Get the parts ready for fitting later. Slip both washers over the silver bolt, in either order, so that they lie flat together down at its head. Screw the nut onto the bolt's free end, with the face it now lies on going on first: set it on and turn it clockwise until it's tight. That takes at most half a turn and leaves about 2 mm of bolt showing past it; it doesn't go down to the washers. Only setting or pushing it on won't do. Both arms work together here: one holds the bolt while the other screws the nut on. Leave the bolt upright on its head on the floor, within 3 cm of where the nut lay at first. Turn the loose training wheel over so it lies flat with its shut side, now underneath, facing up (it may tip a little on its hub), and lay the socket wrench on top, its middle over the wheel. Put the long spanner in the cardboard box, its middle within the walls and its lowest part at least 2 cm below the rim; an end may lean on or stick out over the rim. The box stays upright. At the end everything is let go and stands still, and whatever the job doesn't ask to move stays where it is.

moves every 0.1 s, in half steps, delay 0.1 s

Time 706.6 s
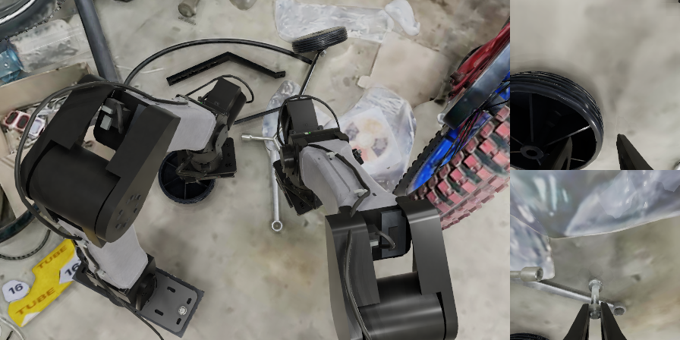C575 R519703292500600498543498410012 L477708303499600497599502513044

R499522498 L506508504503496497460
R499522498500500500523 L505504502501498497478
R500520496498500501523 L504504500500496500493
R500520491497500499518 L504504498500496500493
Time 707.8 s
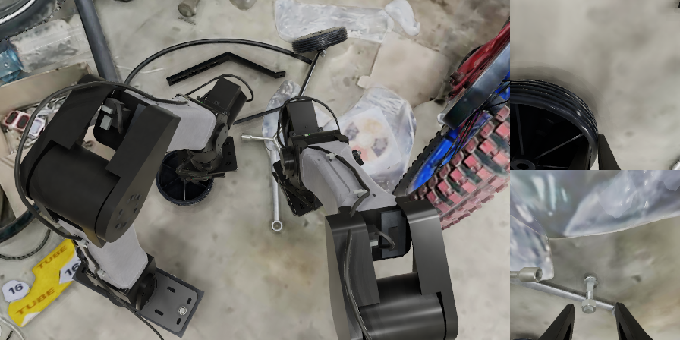C575 R519701292499600500543501410044 L478707304499600497598501517009

R432414499547494527500 L504442509468468486493
R423432508551494530515 L502454495461466487493
R422442517554496533515 L502464486455466487493
R422452521557496534508 L503466481452466486493
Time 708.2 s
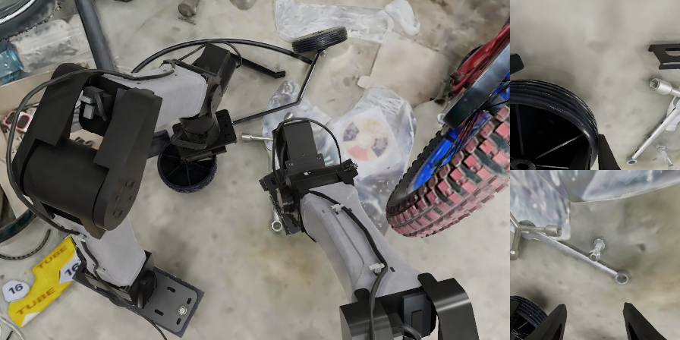C575 R511692287488598517546521414059 L479701310508599488594496533009

R420456527559498535500 L505464482452466486493
R416456533562498536500 L506460484453464483493
R414452538563498540500 L508458483453464483493
R414446543566496541500 L506462478462474488493
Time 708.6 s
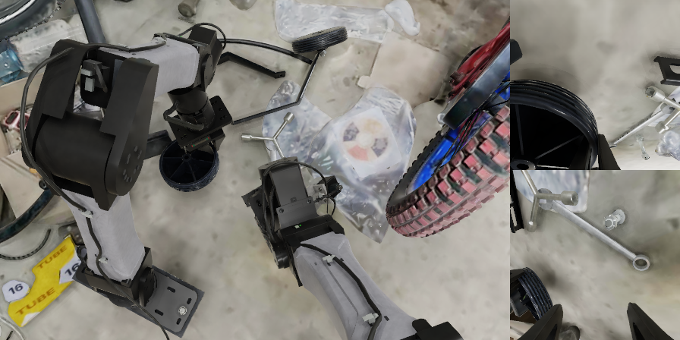C575 R503693283476591535545542421063 L479699313518595474587497549009

R413440545569496542500 L506466473472484491493
R430434549557498534500 L506470469478492494493
R433432547554500533500 L506472473482496495493
R441440544551500532500 L503474477483496497493
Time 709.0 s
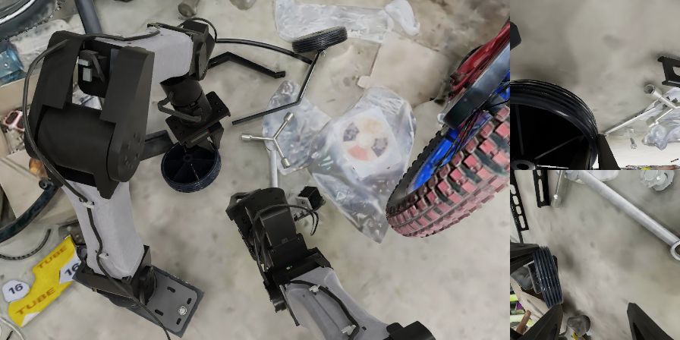C575 R494693283464579550541561433063 L480698312523592469583498556009

R445454529546500530500 L502474479486496498493
R458456528537502523500 L501478482487498499493
R461444535538504522500 L499482483489498500493
R464440538538504521500 L498488486491500500493
